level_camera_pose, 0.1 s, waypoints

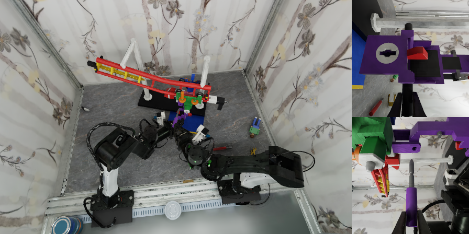R -12 710 365, -42 1 91, -1 100 -1, 14. L 11 832 453, 83 3 55, 3 -100 1, 14. Camera 961, -2 86 51, 100 2 0
R497677341458501591499600499014 L503708363583503555503400501014

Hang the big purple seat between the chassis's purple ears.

R499679344456502590499600498000 L503709364584502555503400499000
